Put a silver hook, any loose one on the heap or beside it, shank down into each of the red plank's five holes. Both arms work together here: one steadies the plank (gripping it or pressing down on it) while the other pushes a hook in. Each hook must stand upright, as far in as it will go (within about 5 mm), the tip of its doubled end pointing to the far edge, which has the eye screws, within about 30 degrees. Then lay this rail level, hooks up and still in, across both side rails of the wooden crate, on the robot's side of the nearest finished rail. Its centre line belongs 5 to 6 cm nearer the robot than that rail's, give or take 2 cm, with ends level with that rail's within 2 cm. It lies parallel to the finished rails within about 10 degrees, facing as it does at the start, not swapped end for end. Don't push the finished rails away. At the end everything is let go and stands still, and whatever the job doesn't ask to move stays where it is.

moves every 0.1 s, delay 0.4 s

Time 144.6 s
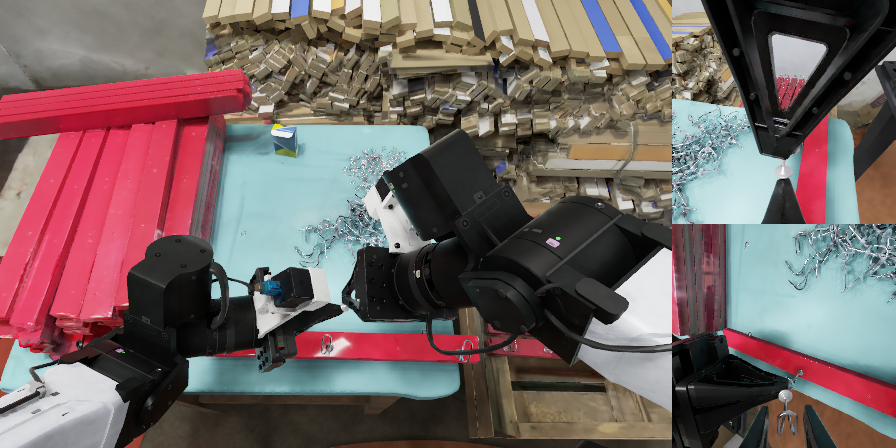C561 R503608288450585515587549512026 L500616287591535523522506403001

R500500500500500500489
hold
hold
L500500501501499500520
L500500501501499500520
L500500501501500500514
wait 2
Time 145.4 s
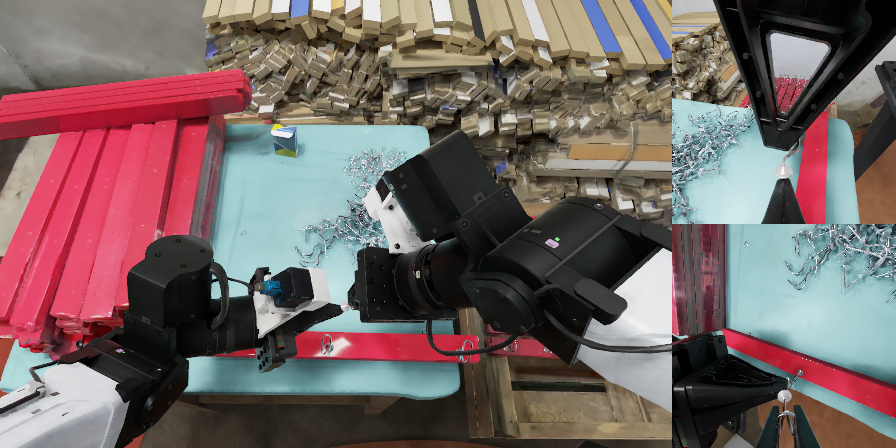C561 R503608288450585515587549512012 L500616287591535523522506403006

L501498499
L500498499
hold
L496497498
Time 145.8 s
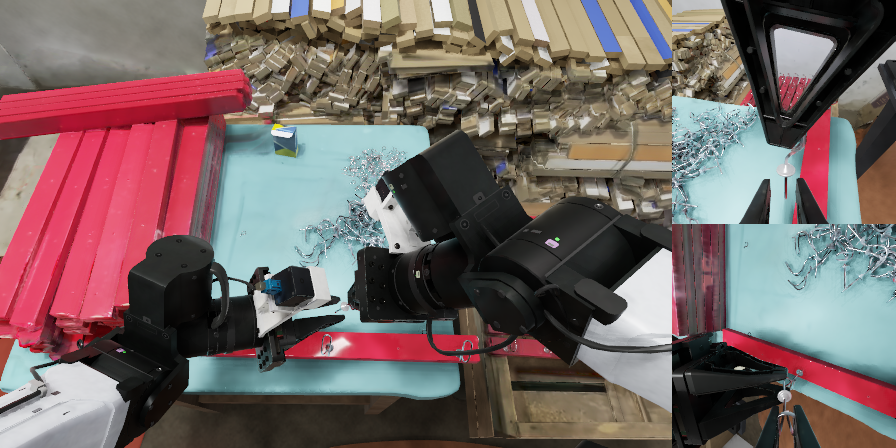C561 R503608288450585515587549512012 L499617288590536524523506403020

L493496497
R501499500 L484496494500503501500
R502497500 L478499490498506504500
R507494499500501497490 L475510486496516511488
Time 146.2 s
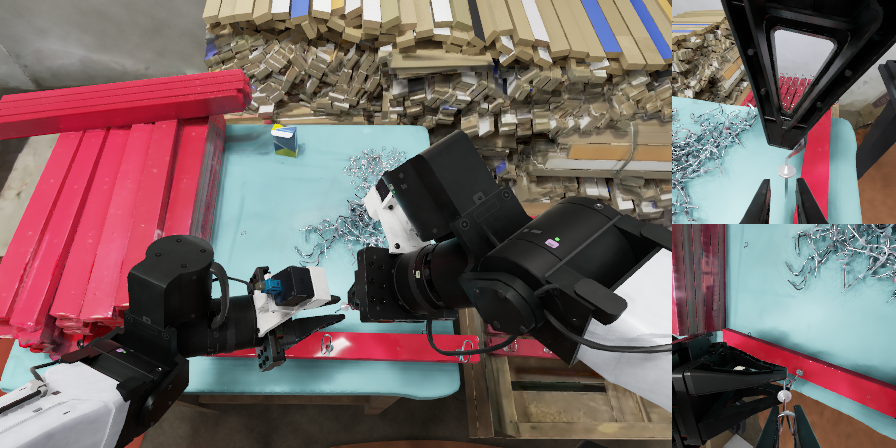C561 R503608288450585515587549512012 L499616288590536524523506403020

R512491498500502495490 L476518482494525517488
R523495494499504485490 L479529478492532521487
R531497492500507477490 L480540468490536523494
R539511489500509469490 L486542463491530517500
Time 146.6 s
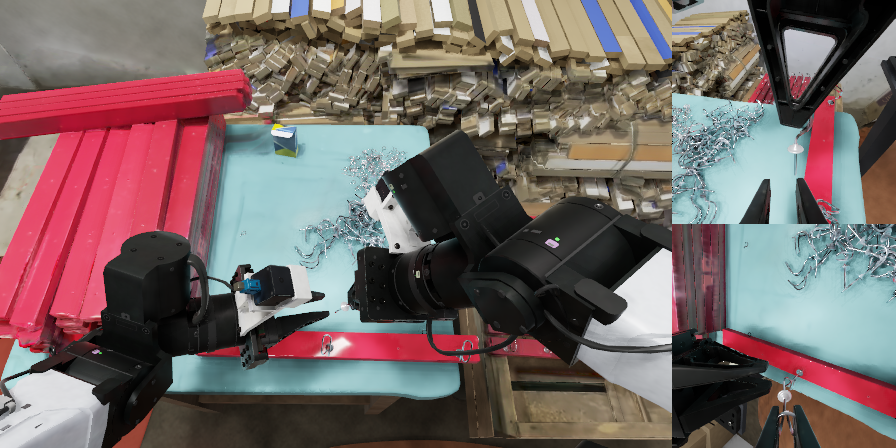C561 R503608288450585515587548512012 L493615289589538524522510403014

R545526486499512463490 L490538468494523512500
R541533487499512467490 L494532474496514507500
R536537489499511471490 L498528484497508504500
R526530492499509481490 L500519489498505503500
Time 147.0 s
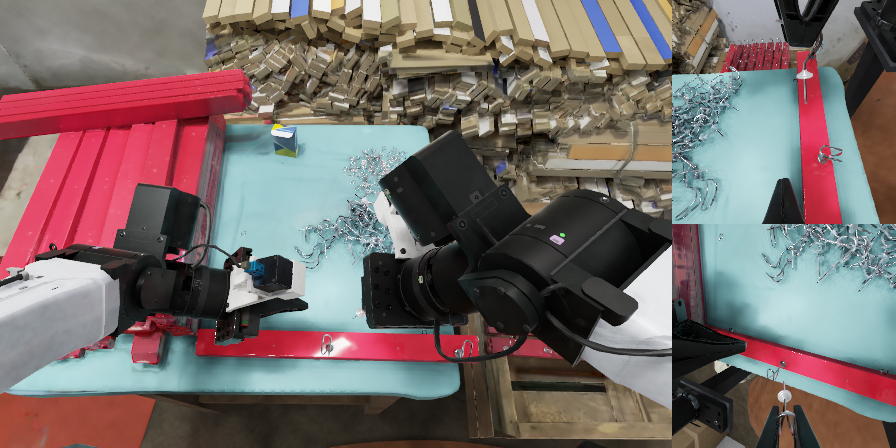C561 R509609286466593516594533509012 L488625289582557497492506400000

R515521496501506488490 L500514492498503502500
R507511499502504494490 L500507494
R504506500502503497490 L499505493497501501500
R504503501501503498490 L499505492496501501500
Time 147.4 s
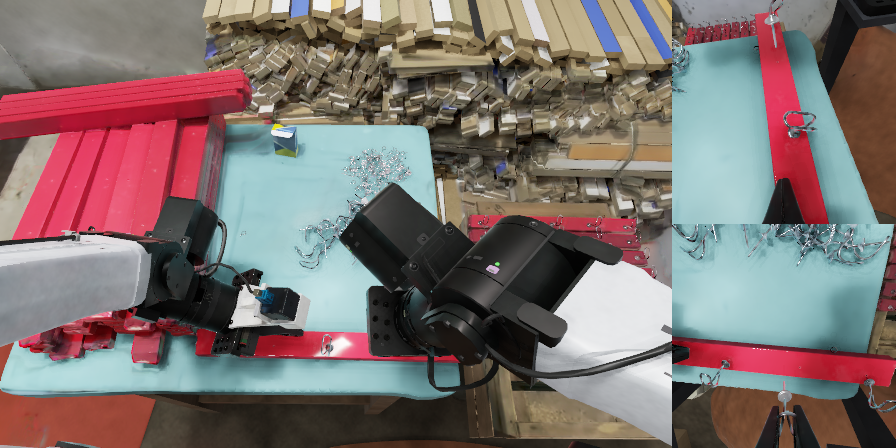C561 R518620281495599515600505502012 L486635284578561487482503402000

R505502501500502497490 L498505491496501501500
R505502500500502497490 L498505491495501502500
R505502500500501497490 L498505490495501502500
R505501500500501497490 L498504490495500502500
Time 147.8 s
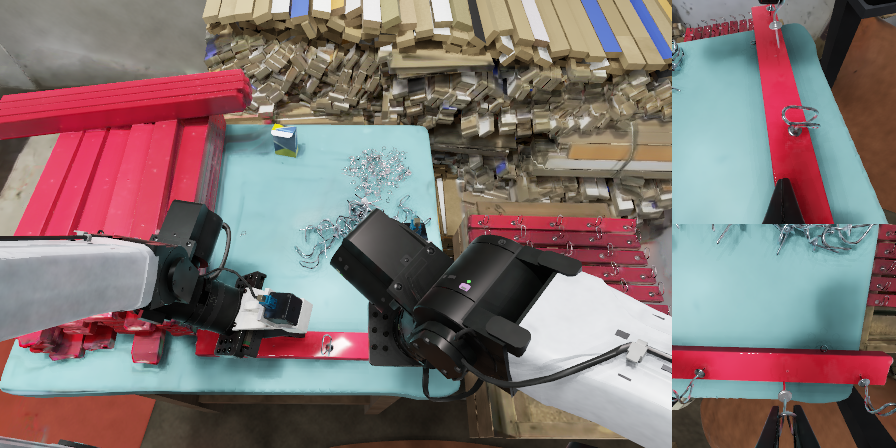C561 R519623281498599516600503499012 L487636284578561488481506402000

R505501499 L497504491495500503500
R504501499 L497504491495500503500
R503501499 L497504492495500503500
R502501499 L497504492496500503500
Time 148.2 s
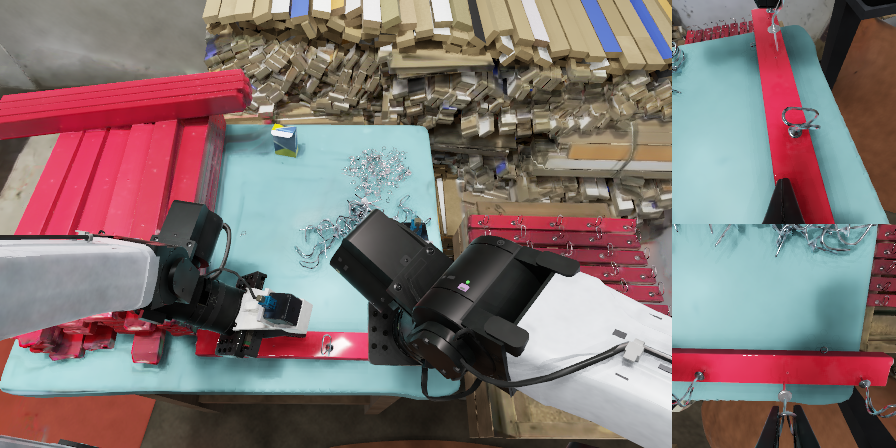C561 R519623281498599517600502499012 L487636284579561488481506402000

L498504493496500503500
L498504495498500502500
L498503496
L498503497
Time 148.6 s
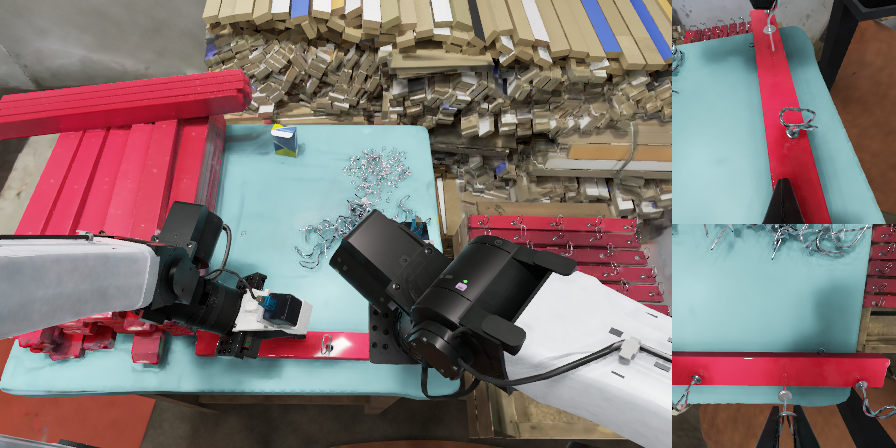C561 R519623281499598517600501498012 L487635283579560487480504402000

L498503498
L498503498
L498503498
L498503498
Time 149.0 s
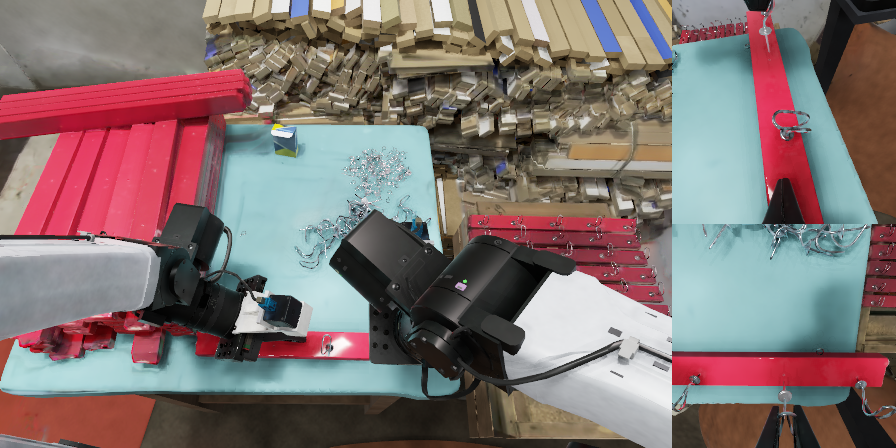C561 R520623281500599517600500498012 L487636283579560486480503402000

L498503498
L498503498
L498503498
L498503498
L498503498
L498503498
R499500500 L498503498
R499502501 L498503498
R499503501 L498503499
R499504501 L498503499
R498503502 L498503498
R498502503 L498503498
R497502503 L498503499
R497501503 L498503499
R497501503 L498503498
R497501503 L498503498
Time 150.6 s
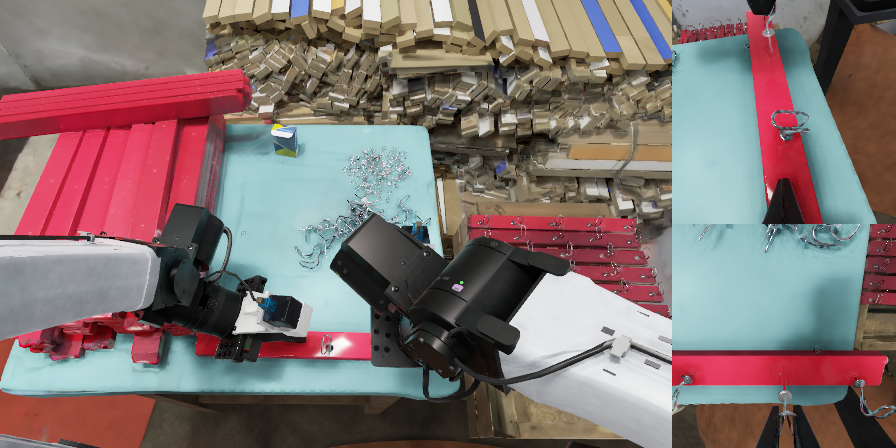C561 R520625280501599516600499498012 L487636283579560486480503402000

R498502503 L498503499
R498502503 L498503499
R499502502 L498503499
R499501502 L498503499
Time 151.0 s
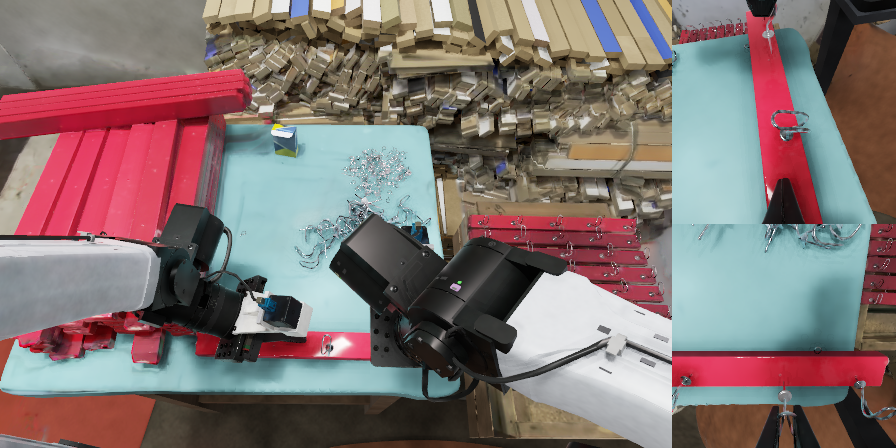C561 R520625281501599516600499498012 L487636283579560486480503402000

R499502501 L498503499
R499502501 L498503498
R499502501 L498503499
L498503499
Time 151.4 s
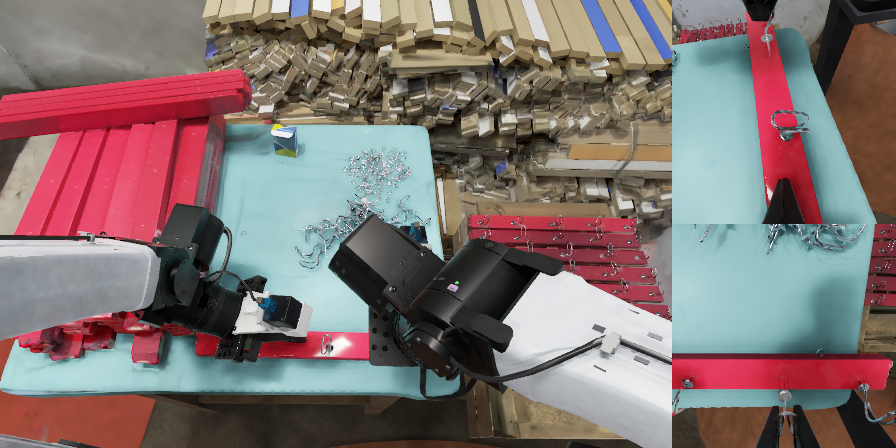C561 R520625281501599516600500498012 L487636283579560486480503402000

R499502501 L498503499
R499502502 L498503499
R499502502 L498503499
R500503502 L498503499
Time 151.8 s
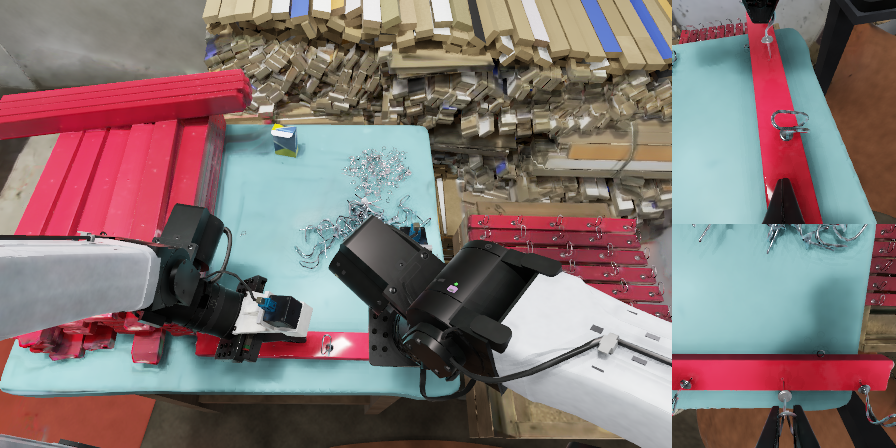C561 R520626281501599516600500498012 L487636283579560486480503402000

R499504502 L498503499
R499505501 L498503499
R499506501 L498503499
R499507501 L498503499
R499507501 L498503499
R499507501 L498503499
R499506501 L498503499
R499506501 L498503499
R499506501 L498503499
R499506501 L498503499
R499506501 L498503499
R499506501 L498503499
R499506501 L498503499
R499506501 L498503499
R499506501 L498503499
R499506501 L498503499
R499506501 L498503499
R499506501 L498503499
R499505501 L498503499
R499503501 L498503499
R499498501 L498503499
R499494501 L498503499
R497488499 L498503499
R496482498 L498503499
R493479497 L498503499
R492477496 L498503499
R494484496 L498503499
R498490498 L498503499
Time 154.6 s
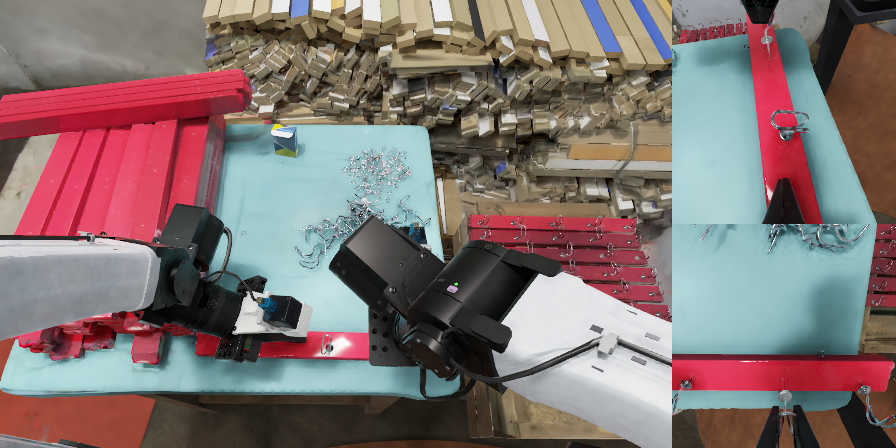C561 R520625281501599516600499499012 L487636283579560486480503402000

R501496501 L498503499
R501499502 L498503499
R501499502 L498503499
R501499501 L498503499
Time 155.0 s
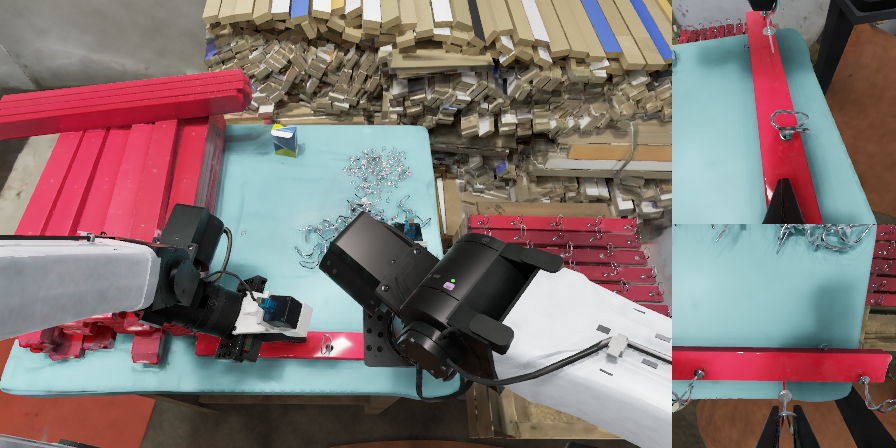C561 R518623280501599516600499499012 L487636283579560486480503402000

R501498502 L498503499
R501497501 L498503499
R501497501 L498503499
R501496500 L498503499
R501497500 L498503499
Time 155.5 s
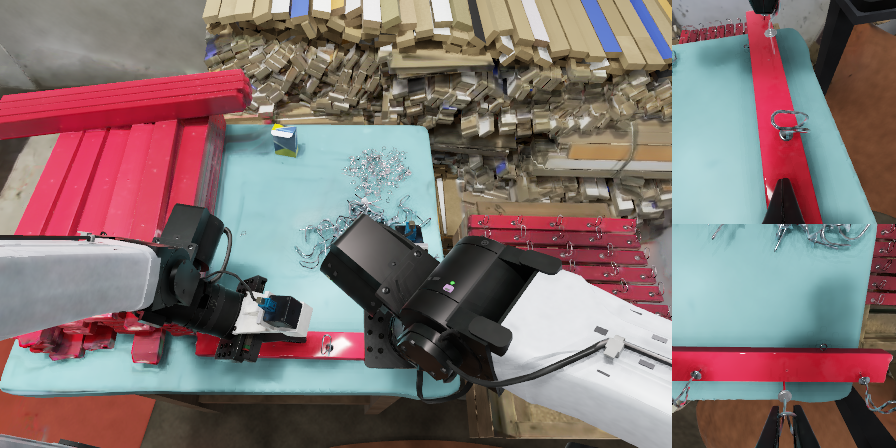C561 R518624280501599516600499499012 L487636283579560486480503402000

R501497500 L498503499
R501497500 L498503499
R500497500 L498503499
R500497500 L498503499
L498503499
L498503499
L498503499
L498503499
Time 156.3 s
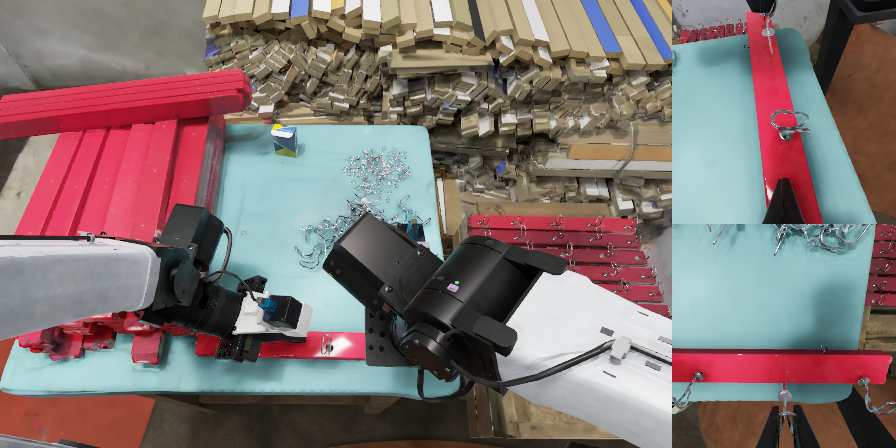C561 R518623281500599517600500499012 L487636283579560486480503402000

R500500500 L498503499
R500501501 L498503499
R501502502 L498503499
R501504502 L498503499
R501505502 L498503499
R501506502 L498503499
R502507501 L498503499
R501506501 L498503499
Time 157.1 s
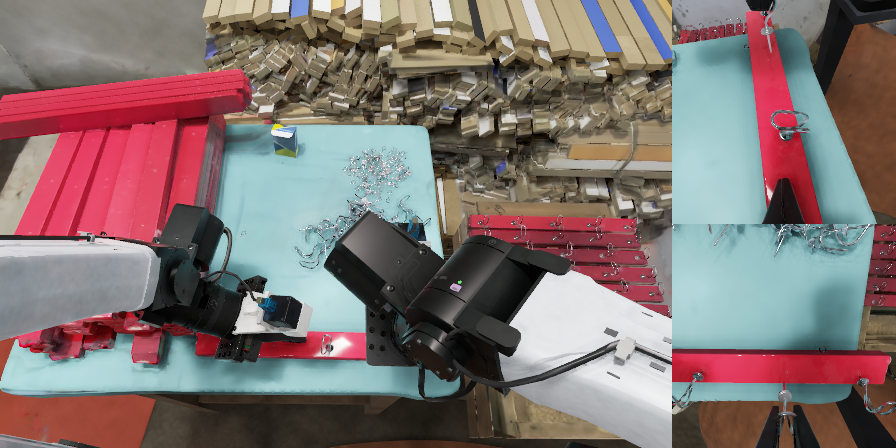C561 R519623281500599517600500499012 L487636283579560486480503402000

R500506500 L498503499
R499506500 L498503499
R500506500 L498503499
R499505500 L498503499
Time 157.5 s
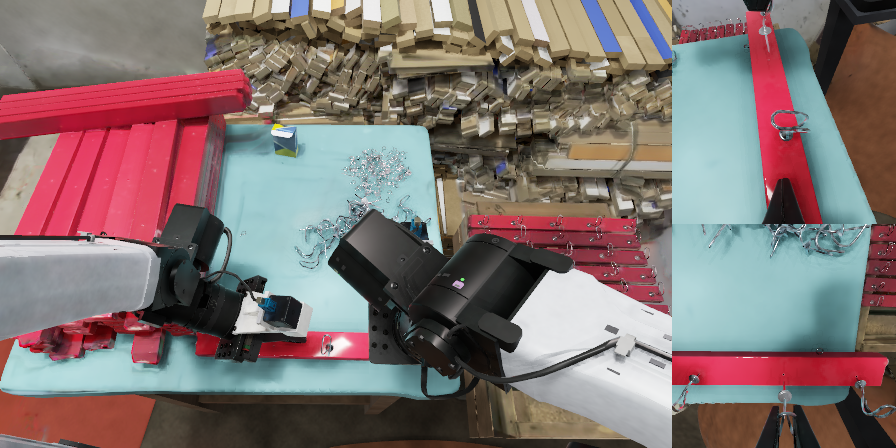C561 R519623281500599517600500499012 L487636283579560486480503402000

R499505501 L498503499
R500505500 L498503499
R500505500 L498503499
R501505499 L498503499
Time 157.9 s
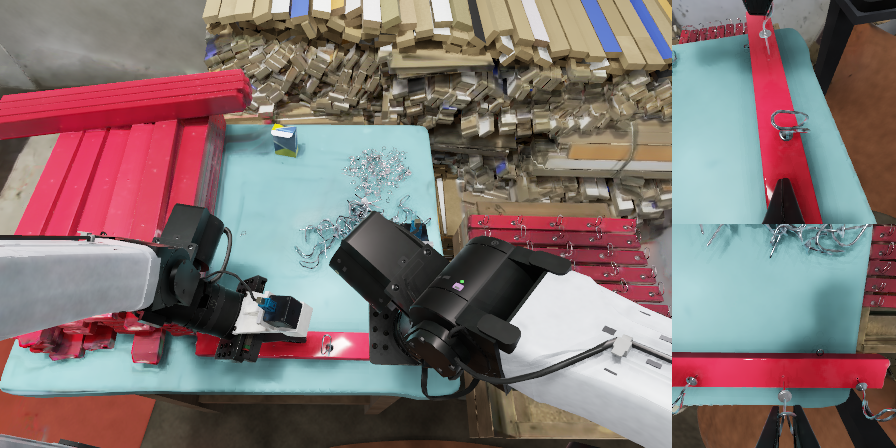C561 R519624281500599517600500499012 L487636283579560486480503402000

R500505500 L498503499
R501505500 L498503499
R501505500 L498503499
R501505500 L498503499
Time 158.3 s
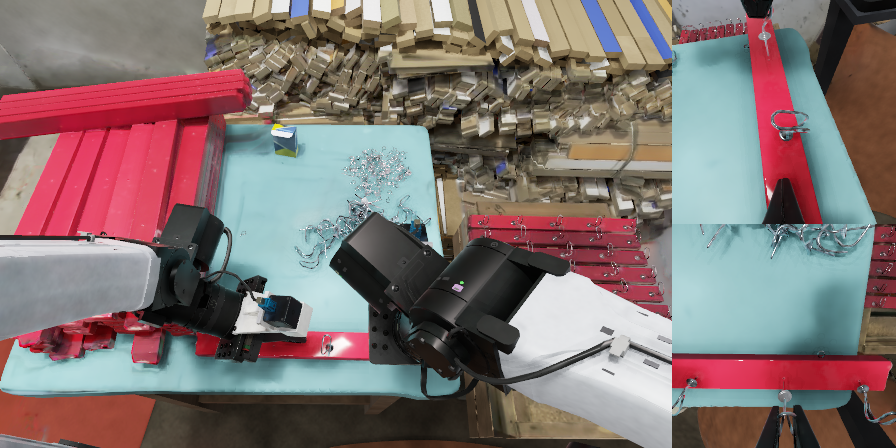C561 R519625282500598517600501499012 L487636283579560486480503402000

R500505499 L498503499
R500505500 L498503499
R500506499 L498503499
R500506499 L498503499
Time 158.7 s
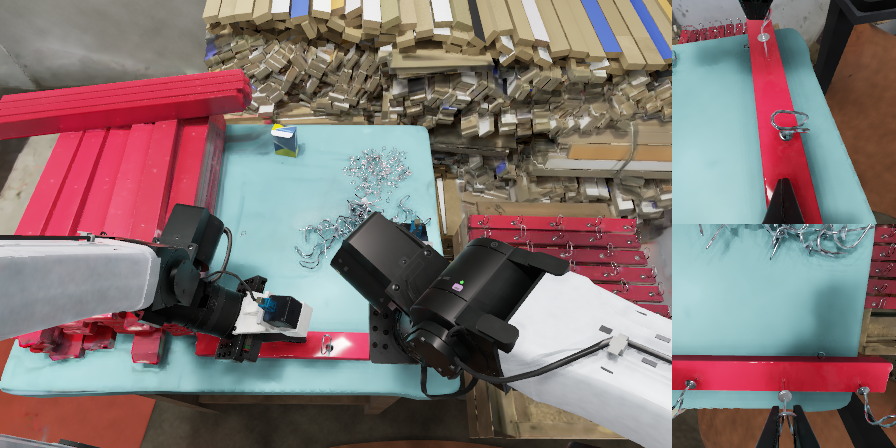C561 R519625282500598517600501499012 L487636283579560486480503402000

R500505499 L498503499
R500506499 L498503499
R500506499 L498503499
R500506499 L498503499
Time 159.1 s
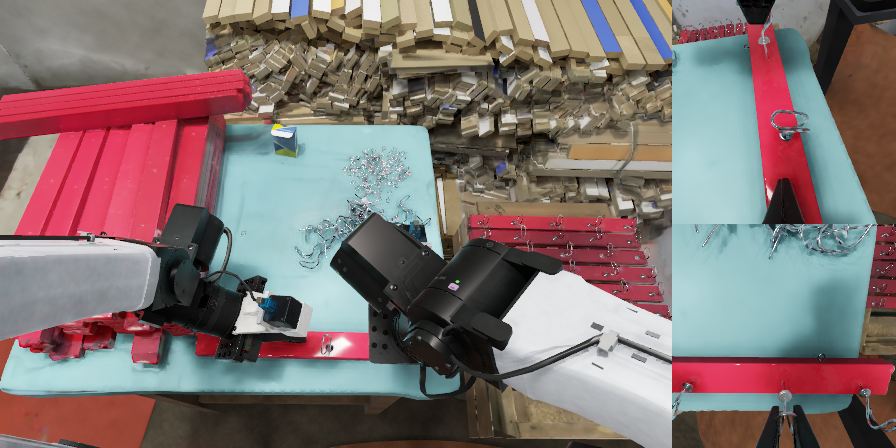C561 R519626282500599517600500499012 L487636283579560486480503402000

R500505499 L498503499
L498503499
L498503499
L498503499
L498503499
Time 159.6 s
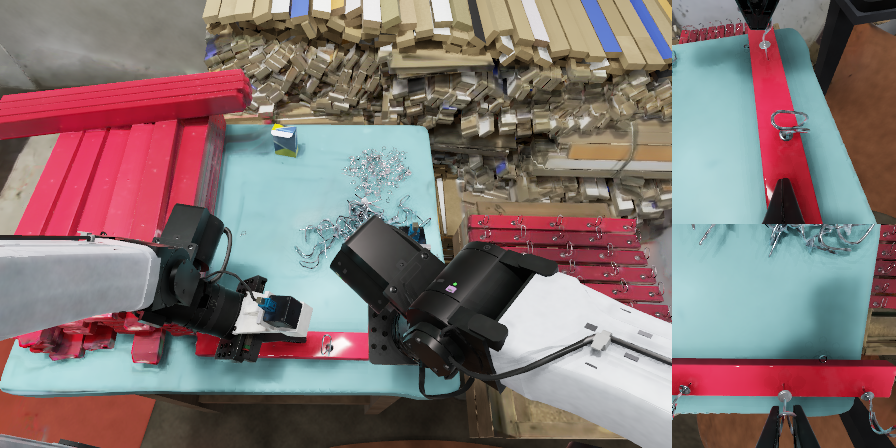C561 R519627282500599517600500499012 L487636283579560486480503402000

L498503499
L498503499
L498503499
L498503499
L498503499
L498503499
L498503499
L498503499
R500501500 L498503499
R500502500 L498503499
R500505500 L498503499
R500506500 L498503499
R500506501 L498503499
R499505501 L498503499
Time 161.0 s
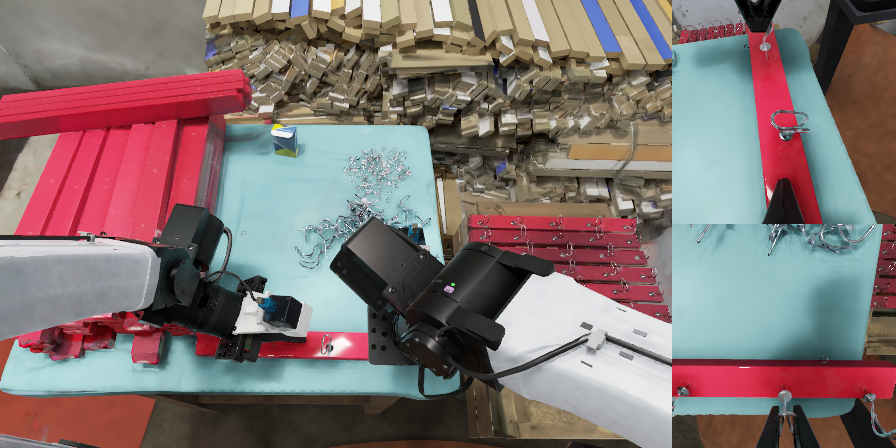C561 R519628282500599517600500499012 L487636283579560486480503402000

R500503502 L496501499
R500501502 L494500499
R501500501 L488493501
L482486503
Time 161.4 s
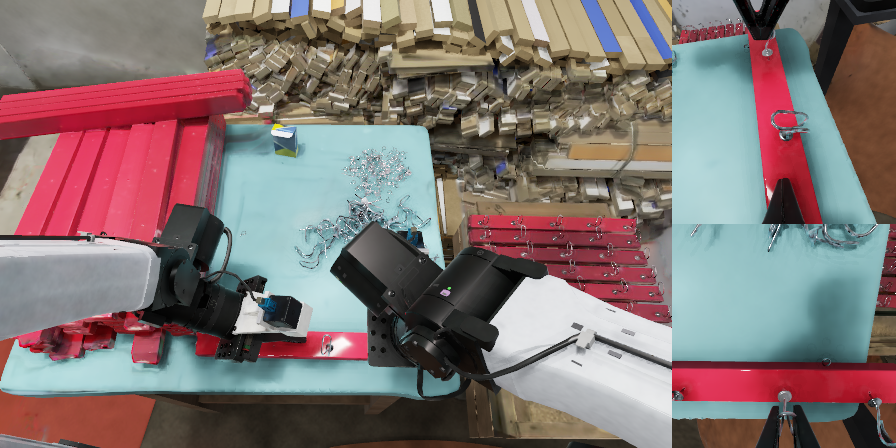C561 R519630281500599516600500499012 L487636283579560486480503402000

R501498500500501500523 L479474506
R501496500500501500523 L480462511503500500500
R500486499501501500518 L488454513509499500514
R499477498 L495450513514497501506
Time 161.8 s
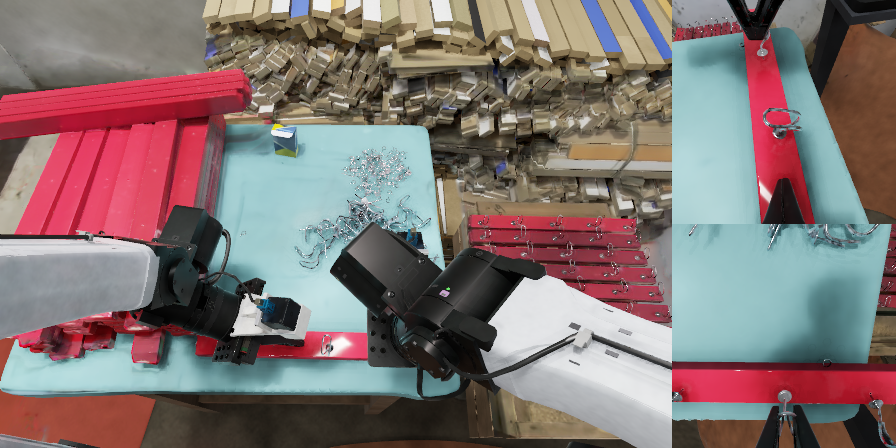C561 R519630281500599516600500499012 L485635281577561483480498402000

R497467506500498502500 L503457509523494507510
R494459516500496504500 L509464510530491512500
R491466535497490506496 L513471509536488517516
R491476549494485506500 L514473516539485519511
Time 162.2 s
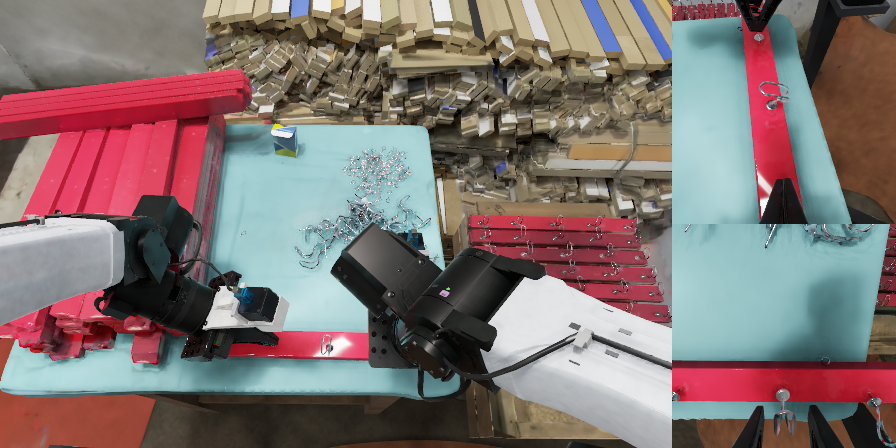C561 R520629280501599515600499499033 L478628281572568485481498402009

R490491560490479506493 L513472523542481520516
R486497565490474508495 L513470528544478519510
R483499567490472511493 L512467530546475518515
R482499568491471512495 L511464530547474516510
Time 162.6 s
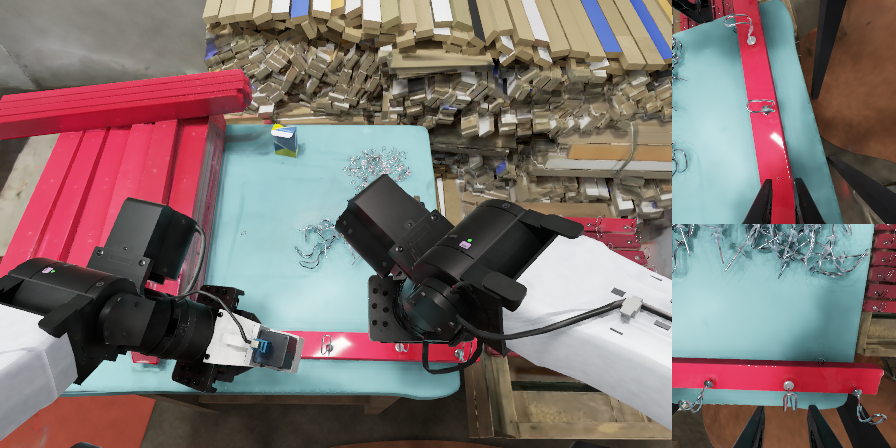C561 R519619291496599513600503501030 L480622275554584507477523406023

R482501567490471512500 L511458530550473513506
R484503564489471512500 L514452529551474510500
R486507555489473511500 L517449525549477506500
R488510546488475510500 L518451519545480502500
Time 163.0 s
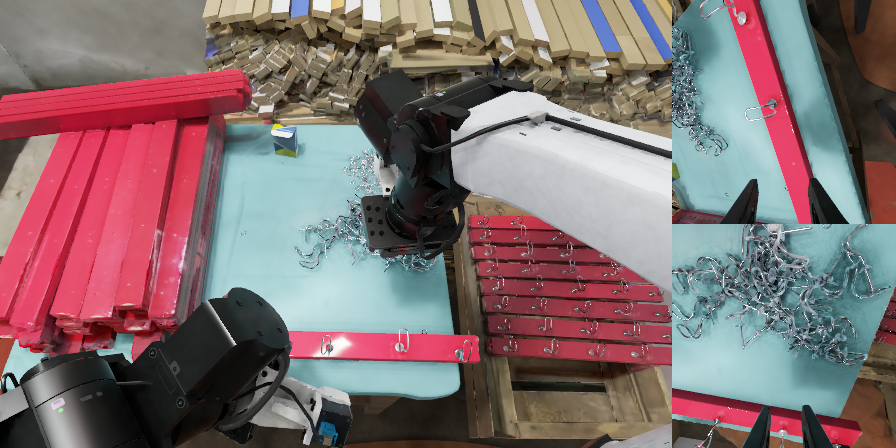C561 R516621315489599501598510520022 L483621274524587544466550420042

R491512524489481507500 L515458514534485496500
R493513507490486506500 L512465509524489492500
R497508489491491504500 L508473506514492488500
R497502490494494503500 L509480504508495487500
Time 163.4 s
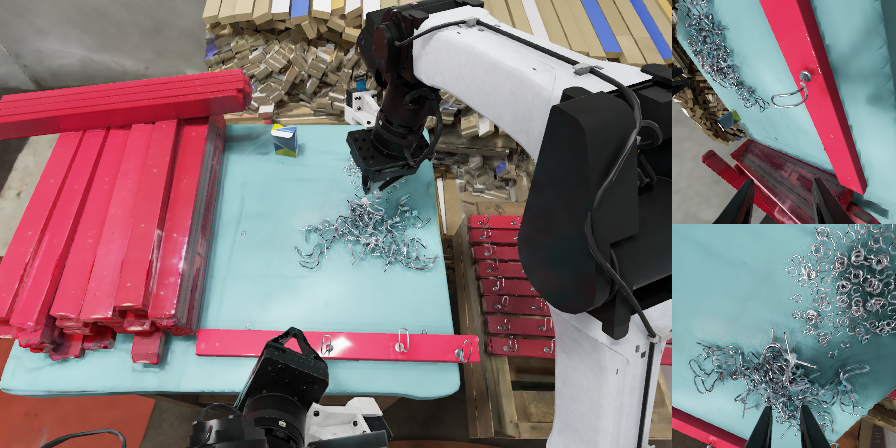C561 R511626341481598491589521541022 L485615278494559580455570445042

R497498494497497503500 L509486502503496487500
R497497496498498503500 L511490502501497487500
R497497497498499503500 L512491501500498488500
R497498497498499503500 L512492501500498488500
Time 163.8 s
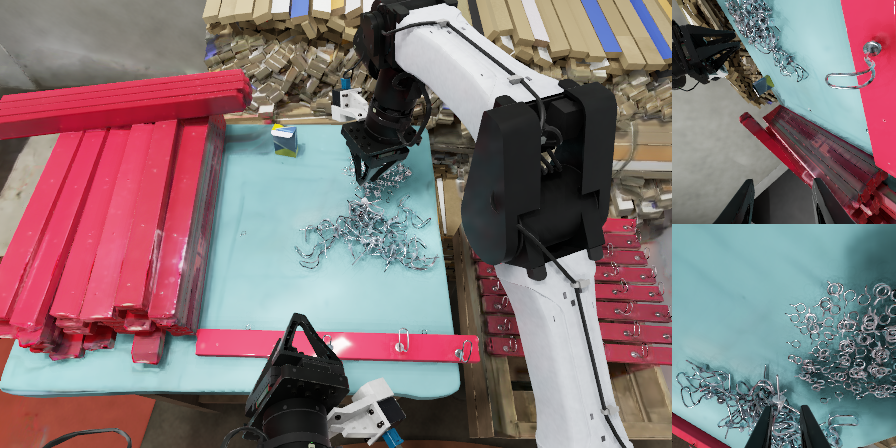C561 R509631343480596482584526548022 L485609280487541590455578457042

R497498497498499502500 L511493501499498489500
R498498498 L507496500499499492500
R498498499 L505498500499499494500
L502500500499500497500
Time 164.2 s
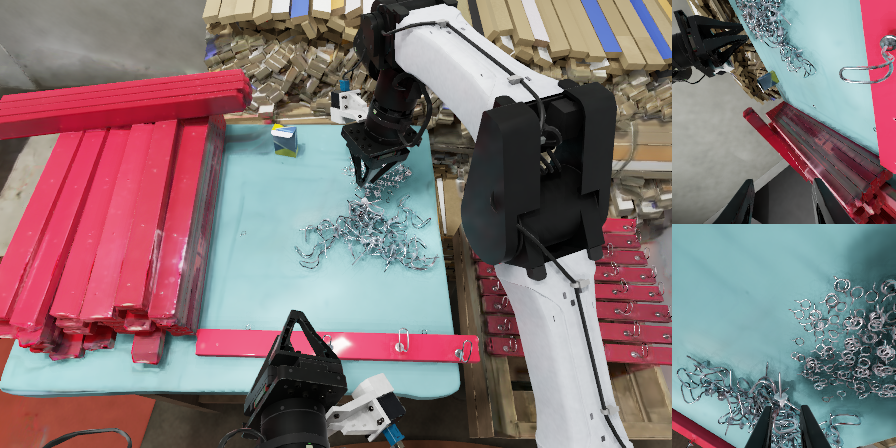C561 R509631343480596481583527549022 L486608281487540591458581458042

hold
hold
L499502499
L499502499
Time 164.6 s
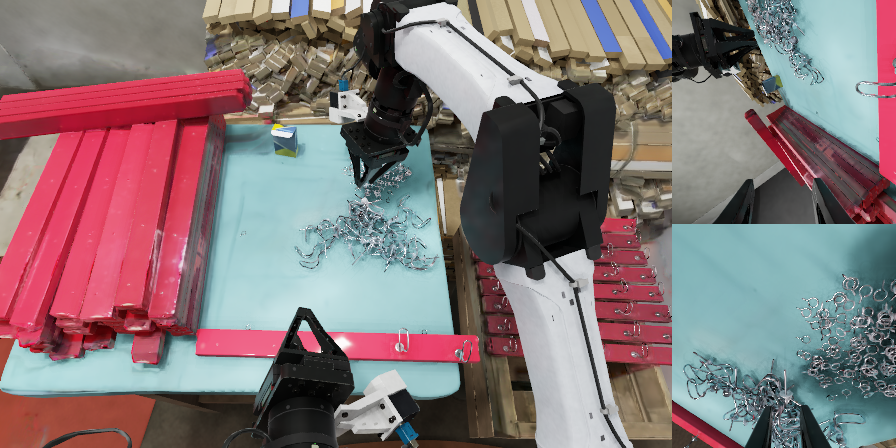C561 R509630342479596480582529549022 L488606281489541591464583458042

L499502500
L499502500
L499502500
L499502500
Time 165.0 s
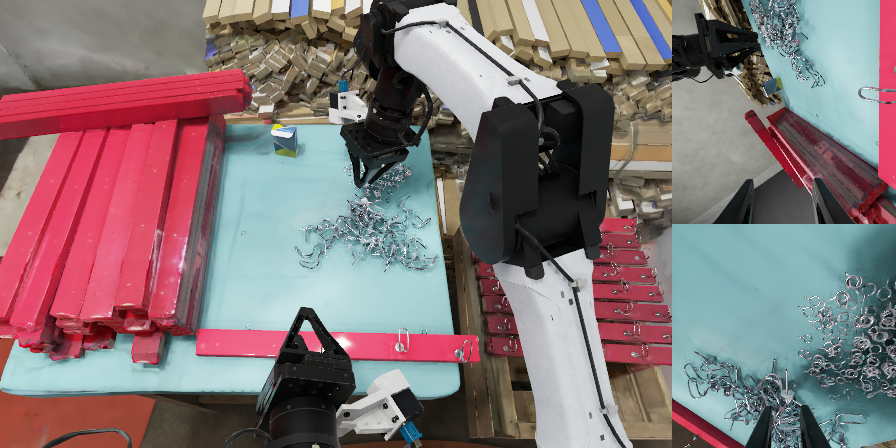C561 R509630342479595479582529549022 L489606281490541591466584458042

hold
R499502501
R498504501
R496510502500500500491
R495515503500500500491
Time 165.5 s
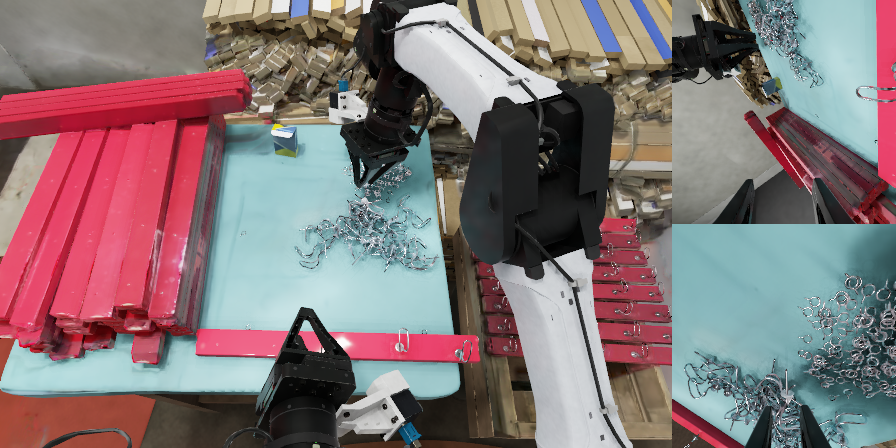C561 R509630342479595479582529549021 L488606281490542590464583458042

R493518504501500500495
R492519504
R492517503
R492517499
R493517497
